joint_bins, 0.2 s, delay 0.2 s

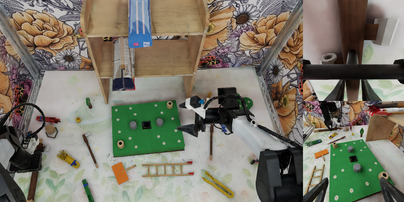R joints 6 106 71 -19 -65 -51, 396 -114 160, 17 92 -35, 98 -18 1, 93. L joints 32 103 62 -50 0 28, 254 462 15, -1 -1 -100, 7 -100 1, 28. Camera -8 14 926, 53 -2 -85, -2 -100 1

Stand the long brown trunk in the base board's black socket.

128 128 128 128 128 128 255 128 128 128 128 129 128 40
